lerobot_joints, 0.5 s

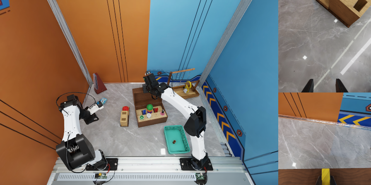R joints 38 119 118 -40 21 17, 482 -1 241, 77 15 -63, 19 -98 0, 10. L joints 27 79 72 -77 24 77, 250 359 173, 27 -32 -91, -77 -64 0, 31. Camera -127 59 879, 65 1 -76, 0 -100 -1
{"right_j1.pos": 38.3, "right_j2.pos": 118.8, "right_j3.pos": 117.9, "right_j4.pos": -40.2, "right_j5.pos": 21.1, "right_j6.pos": 17.4, "right_grip.pos": 11, "left_j1.pos": 27.2, "left_j2.pos": 79.2, "left_j3.pos": 72.0, "left_j4.pos": -76.8, "left_j5.pos": 24.1, "left_j6.pos": 76.7, "left_grip.pos": 34}

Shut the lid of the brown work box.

{"right_j1.pos": 43.9, "right_j2.pos": 102.3, "right_j3.pos": 99.5, "right_j4.pos": -42.1, "right_j5.pos": 23.8, "right_j6.pos": 22.5, "right_grip.pos": 6, "left_j1.pos": 27.2, "left_j2.pos": 79.2, "left_j3.pos": 72.0, "left_j4.pos": -76.8, "left_j5.pos": 24.1, "left_j6.pos": 76.7, "left_grip.pos": 34}
